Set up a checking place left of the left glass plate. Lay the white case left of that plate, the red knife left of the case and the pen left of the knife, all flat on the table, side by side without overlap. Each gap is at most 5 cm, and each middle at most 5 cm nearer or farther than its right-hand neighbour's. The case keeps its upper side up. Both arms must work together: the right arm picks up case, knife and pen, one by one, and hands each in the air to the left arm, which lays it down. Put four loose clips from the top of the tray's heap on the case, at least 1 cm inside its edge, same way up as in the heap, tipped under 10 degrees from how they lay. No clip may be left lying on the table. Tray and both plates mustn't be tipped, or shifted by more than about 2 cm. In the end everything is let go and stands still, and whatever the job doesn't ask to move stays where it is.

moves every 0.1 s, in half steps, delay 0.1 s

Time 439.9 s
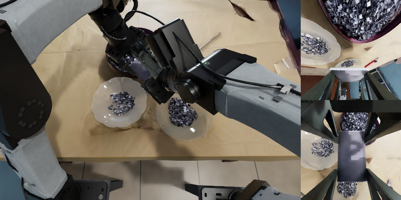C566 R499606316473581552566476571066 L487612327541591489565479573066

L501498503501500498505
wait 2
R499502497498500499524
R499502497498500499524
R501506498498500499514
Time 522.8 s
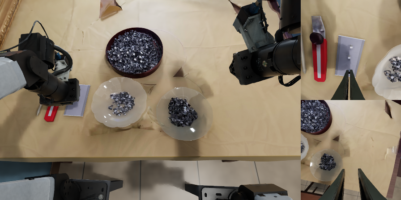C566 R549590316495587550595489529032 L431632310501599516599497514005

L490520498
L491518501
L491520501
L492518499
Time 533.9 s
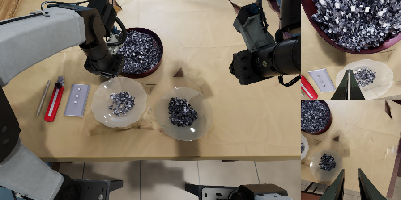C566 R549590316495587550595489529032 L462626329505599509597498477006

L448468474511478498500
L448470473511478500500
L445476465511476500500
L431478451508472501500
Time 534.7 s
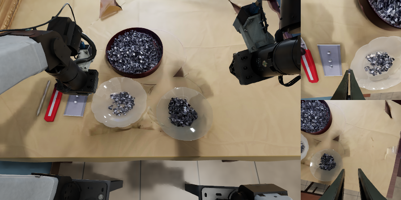C566 R549590316495587550595489529032 L445626314503599511600497499006

L450480469508480501500
L450488467508482503500
L448498462506482502500
L443500458506480502500
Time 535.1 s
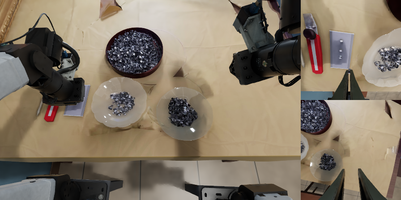C566 R549590316495587550595489529032 L436626306502599511599497511006

L461508484508488503500
L478516503509494503500
L488520510506498502500
L490520505
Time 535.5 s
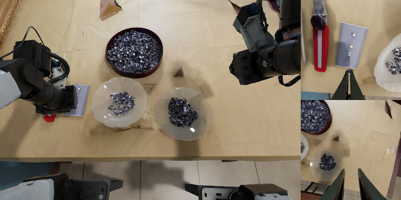C566 R549590316495587550595489529032 L431630303500599515599497517006

L488520504
L490516503
L490512505
L490512505
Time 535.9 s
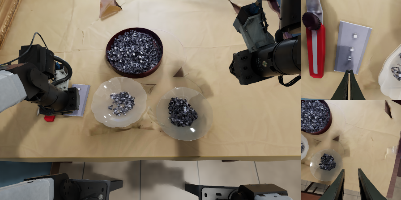C566 R549590316495587550595489529032 L431634304500599514599497517006

L490512505
L490510503
L491504501
L490498503
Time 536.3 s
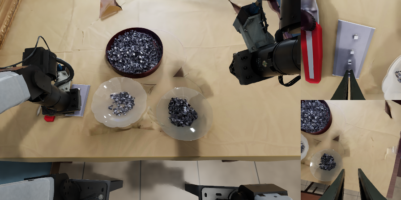C566 R549590316495587550595489529032 L431636304500599514599497517006

L491498501
L491498501
L491498501
L491498501
L491498501
L494498500
L496498501
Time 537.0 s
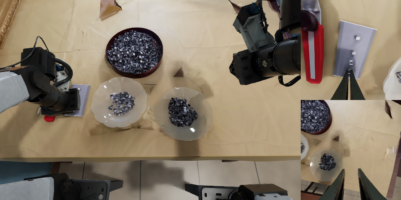C566 R549590316495587550595489529032 L430636305500599514598497518006

hold
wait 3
L499498502502500501520
L499498502502500501520
L500498500502500501510
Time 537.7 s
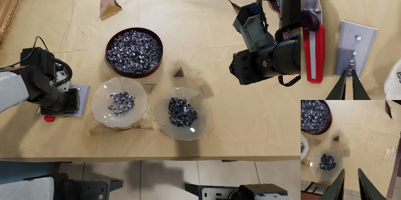C566 R549590316495587550595489529032 L429636305500599514598497518020

hold
hold
hold
L502476488
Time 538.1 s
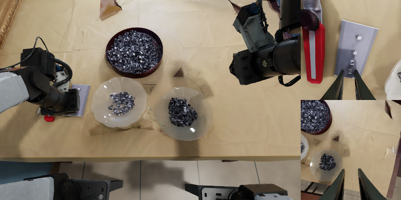C566 R549590316495587550595489529032 L429637304500599514598498518024

L504454472
L499422478
L492400499
L483380528508500501500
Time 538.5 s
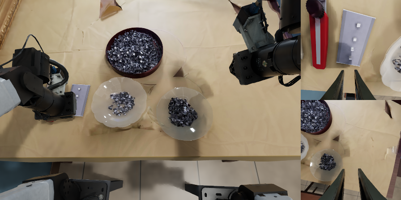C566 R549590316495587550595489529032 L430630298500599511598498518024

L480366544512502502500
L480364542512502502500
L481364540510502502500
L486410531509502499500
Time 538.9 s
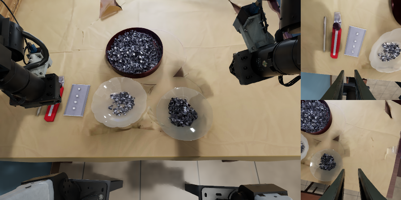C566 R549590316495587550595489529032 L427610301499599512598498518024

L493456525507502498500
L501490509
L504494508
L503492510
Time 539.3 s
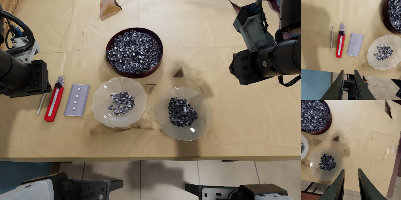C566 R549590316495587550595489529032 L425602304498599515598499518024

L503492510
L502492507
L502494505
L503496503
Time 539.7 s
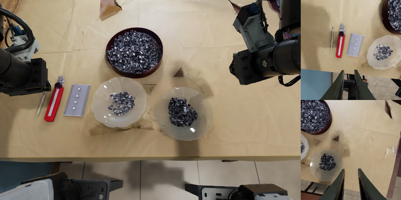C566 R549590316495587550595489529032 L425601305499599515598498518024

hold
hold
hold
hold
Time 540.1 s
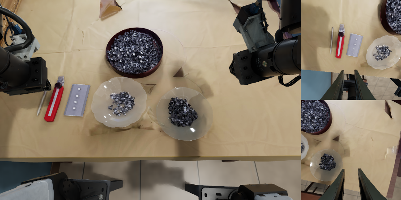C566 R549590316495587550595489529032 L425601305500599515598498518024

hold
hold
hold
hold
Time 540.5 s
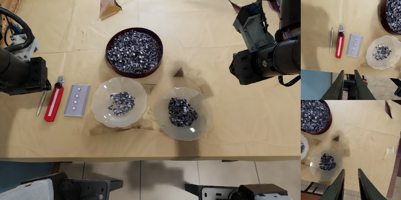C566 R549590316495587550595489529032 L425601305500599515598497518024

hold
hold
hold
hold
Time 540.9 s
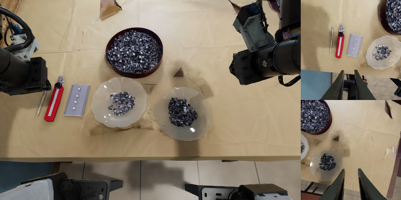C566 R549590316495587550595489529032 L425601305500599515598497518024

hold
hold
hold
hold
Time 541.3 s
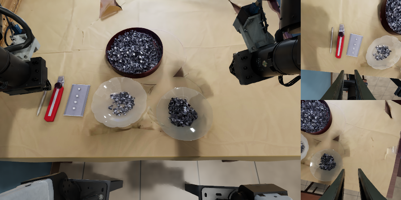C566 R549590316495587550595489529032 L425601305500599515598497518024

done
